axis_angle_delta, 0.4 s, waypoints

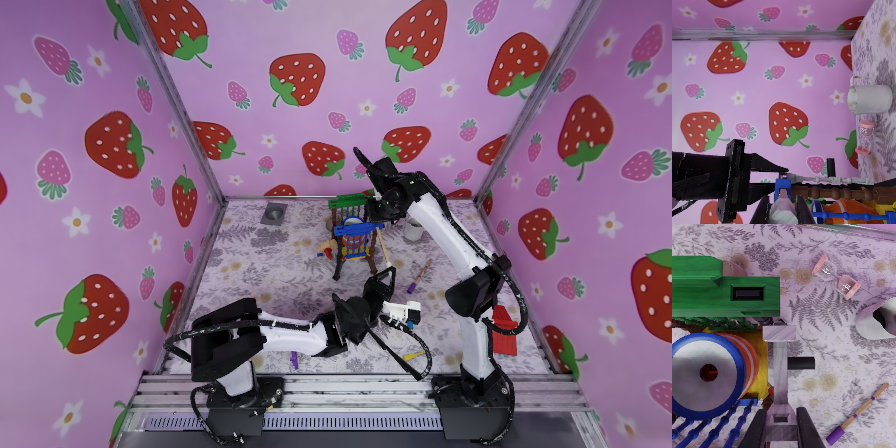R 428 -73 261, 49 8 -87, 17 -99 0, 18. L 237 -86 247, 81 -58 4, 5 0 -100, 15. Camera -124 55 882, 64 0 -77, 0 -100 -1

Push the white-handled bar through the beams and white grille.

right position: -0.2 1.0 -0.1; rotation: -0.51 0.85 0.10 0.2; gripper: 0.1
left position: 0.0 0.0 0.0; rotation: -0.75 -0.64 -0.17 0.3; gripper: 0.0
